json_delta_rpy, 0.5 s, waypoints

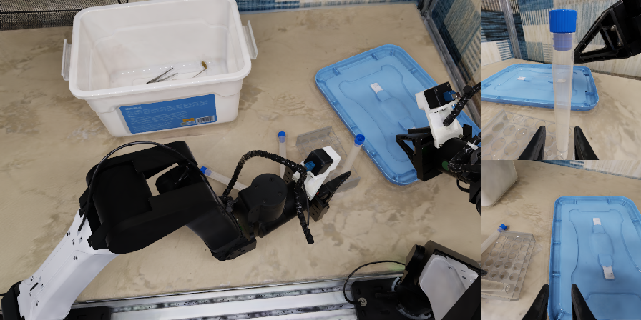R 252 -338 118, 78 28 -56, 34 -94 0, 24. L 222 -214 69, 47 -88 -3, -88 -47 -1, 29. Camera -119 -1 714, 51 -5 -86, -9 -100 0

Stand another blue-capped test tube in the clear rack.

{"right": {"position": {"x": -0.1, "y": -0.1, "z": 0.0}, "rotation": {"roll": 0.0, "pitch": 0.0, "yaw": 0.1}}, "left": {"position": {"x": -4.1, "y": 43.7, "z": 41.6}, "rotation": {"roll": 4.7, "pitch": 11.0, "yaw": 6.3}, "grip": 0.32}}
